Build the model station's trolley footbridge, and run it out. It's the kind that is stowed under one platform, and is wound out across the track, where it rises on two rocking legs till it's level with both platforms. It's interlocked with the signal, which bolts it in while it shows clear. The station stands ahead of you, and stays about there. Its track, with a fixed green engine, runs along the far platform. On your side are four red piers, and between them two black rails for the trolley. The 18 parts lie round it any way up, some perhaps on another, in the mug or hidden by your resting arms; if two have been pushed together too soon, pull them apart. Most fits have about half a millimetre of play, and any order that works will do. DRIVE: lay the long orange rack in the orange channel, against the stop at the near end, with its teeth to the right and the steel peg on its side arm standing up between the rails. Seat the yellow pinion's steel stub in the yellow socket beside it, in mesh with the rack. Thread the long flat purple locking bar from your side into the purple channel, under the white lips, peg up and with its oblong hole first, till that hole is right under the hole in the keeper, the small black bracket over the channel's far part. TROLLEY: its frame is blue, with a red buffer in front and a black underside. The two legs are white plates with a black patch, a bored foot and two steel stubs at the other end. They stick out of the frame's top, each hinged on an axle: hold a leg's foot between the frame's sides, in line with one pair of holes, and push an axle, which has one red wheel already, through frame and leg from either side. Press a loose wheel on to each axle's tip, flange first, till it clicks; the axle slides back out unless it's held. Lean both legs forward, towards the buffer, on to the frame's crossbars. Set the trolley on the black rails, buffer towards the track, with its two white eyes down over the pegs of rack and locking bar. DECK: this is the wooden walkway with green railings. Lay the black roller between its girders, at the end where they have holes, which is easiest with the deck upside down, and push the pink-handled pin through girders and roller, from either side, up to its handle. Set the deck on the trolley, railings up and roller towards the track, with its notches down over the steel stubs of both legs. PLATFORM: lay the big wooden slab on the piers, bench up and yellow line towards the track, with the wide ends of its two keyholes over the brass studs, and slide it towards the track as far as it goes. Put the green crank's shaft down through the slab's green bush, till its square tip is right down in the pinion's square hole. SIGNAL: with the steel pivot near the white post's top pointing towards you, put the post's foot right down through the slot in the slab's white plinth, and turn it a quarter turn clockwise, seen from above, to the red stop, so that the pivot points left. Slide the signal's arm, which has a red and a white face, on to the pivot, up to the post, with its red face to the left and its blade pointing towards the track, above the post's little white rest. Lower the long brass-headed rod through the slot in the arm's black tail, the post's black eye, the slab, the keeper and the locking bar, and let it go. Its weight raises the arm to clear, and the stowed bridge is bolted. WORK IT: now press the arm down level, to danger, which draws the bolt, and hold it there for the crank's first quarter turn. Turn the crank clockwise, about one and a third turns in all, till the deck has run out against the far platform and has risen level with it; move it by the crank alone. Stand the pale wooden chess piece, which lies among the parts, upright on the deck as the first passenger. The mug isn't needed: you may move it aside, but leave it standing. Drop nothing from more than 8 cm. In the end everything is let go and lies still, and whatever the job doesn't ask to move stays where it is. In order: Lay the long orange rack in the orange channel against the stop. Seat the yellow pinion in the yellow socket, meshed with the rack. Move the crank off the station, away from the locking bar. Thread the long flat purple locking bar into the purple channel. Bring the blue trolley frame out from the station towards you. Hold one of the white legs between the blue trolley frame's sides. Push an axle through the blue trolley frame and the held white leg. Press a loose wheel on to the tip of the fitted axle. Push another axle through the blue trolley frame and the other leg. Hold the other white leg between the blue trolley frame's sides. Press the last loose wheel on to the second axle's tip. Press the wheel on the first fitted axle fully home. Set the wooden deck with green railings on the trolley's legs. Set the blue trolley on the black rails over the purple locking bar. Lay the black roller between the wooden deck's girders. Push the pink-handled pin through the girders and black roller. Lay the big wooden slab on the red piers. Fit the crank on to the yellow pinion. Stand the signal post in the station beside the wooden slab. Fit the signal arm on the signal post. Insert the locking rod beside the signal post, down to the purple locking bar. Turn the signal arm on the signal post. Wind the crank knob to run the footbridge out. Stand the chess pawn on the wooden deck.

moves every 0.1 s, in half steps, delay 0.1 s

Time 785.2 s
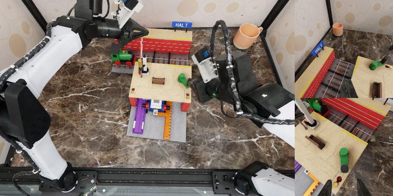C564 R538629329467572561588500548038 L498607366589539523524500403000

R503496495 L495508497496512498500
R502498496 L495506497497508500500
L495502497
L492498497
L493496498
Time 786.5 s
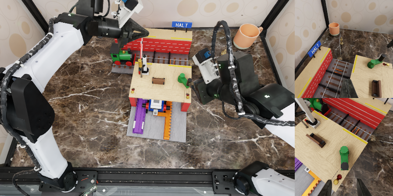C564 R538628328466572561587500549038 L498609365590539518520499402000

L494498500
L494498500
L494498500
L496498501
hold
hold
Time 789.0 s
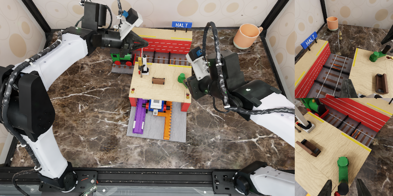C564 R535634335466571562588500548038 L497621365591539517520498402000

R497524500 L498530501
R499524498 L497532500
R499526498 L497532500
R499526498 L497532500
R499526498 L497526500
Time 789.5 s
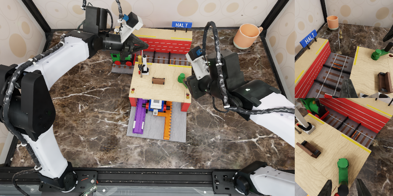C564 R535634335466570562588500548038 L497624365591538517519499402000

R499526498 L497522500
R499524498 L497520500
R499520498 L497518500
R499510498 L497518500
R499504498 L497520500
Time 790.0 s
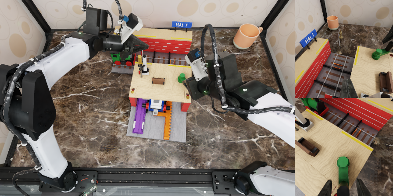C564 R535637335467572561588500548038 L497625366591538517519499402000

R499504498 L496518498
R499504498 L496518498
R499504498 L496518498
R499504498 L496518498
L497518500
L499516498
L499512498
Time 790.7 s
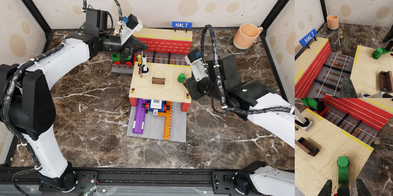C564 R535637335467572561588500548038 L497626365591538518519499402000

L499512498
L499512498
L499510498
L499510498
L499510498
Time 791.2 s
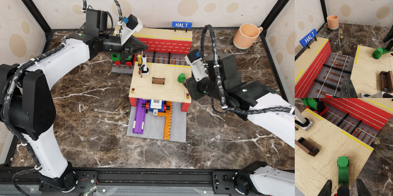C564 R535637335467572561588500548038 L497626366591538518519499402000

L499510498
L499510498
L499510498
L499510498
L499510498
L499510498
L499508498
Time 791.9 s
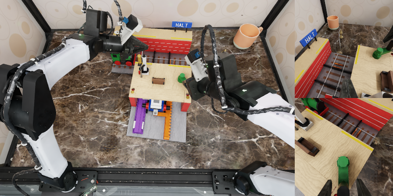C564 R535637335467572561588500548038 L497626366591537518519500402000

L499510498
R499500498 L499510498
L499510498
L500510497
L500510497
L500510497
L500510497
L500510497
L500510497
L499510496
L500508497494500502496
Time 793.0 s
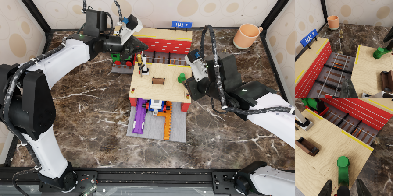C564 R535637335467572561588500548038 L497626366591537518520500402001

L500508497
L500506497
L500506497
L500506497
L500506497
L500506497
L500506497
L499506498
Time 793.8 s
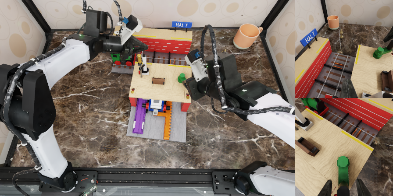C564 R535637335467572561588500548038 L497626366591538518520500402000

L499506498
L499506498
R500500500500500500495 L499506498
R500500500500500500495 L499506498
R500500500500500500494 L500506497
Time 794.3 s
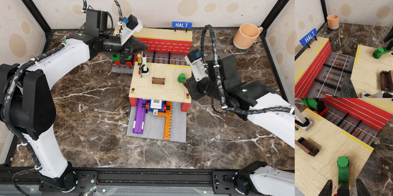C564 R535637335467572561588500548034 L497626366591538518520499402000

R500500500500500500494 L500506497
R500500500500500500494 L499506498
R500500500500500500494 L499506498
R500500500500500500494 L500506497
R500500500500500500494 L500506497
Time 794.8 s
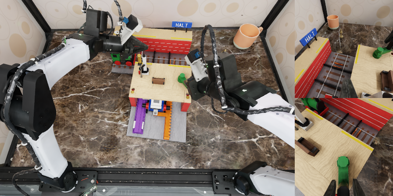C564 R535637335467572561588500548024 L497626366591538518520500402000

R500500500500500500494 L499506498
R500500500500500500494 L499506498
R500500500500500500494 L500506497
R500500500500500500494 L500506497
R500500500500500500494 L499506498
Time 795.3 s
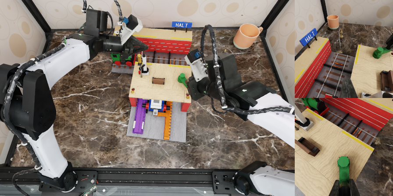C564 R534637335466572561587500549015 L497626366591538518520500402000

R500500500500500500495 L499506498
R500500500500500500495 L500506497
R500500500500500500507 L500506497
L500506497
L499506498
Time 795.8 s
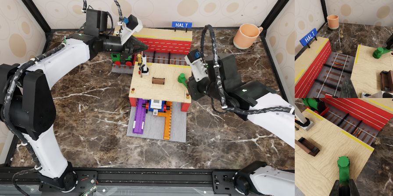C564 R534637335466572561587500549015 L497626366591538518520500402000

L499506498
L499506498
L500506497
L500506497
L500506497
R496500498 L499506498
R489500496 L499506498
R483500493 L499506498
R485500495498500501500 L500506497
R487500498 L500506497
R486498499 L499506498
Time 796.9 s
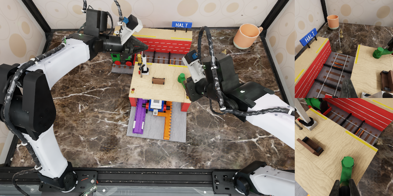C564 R533637334466572560587500550015 L497626366591538518520499402000

R482498497500500503500 L499506498
R483498499 L499506498
R482498500 L500506497
R477496501 L499506498
R476496503 L500506497
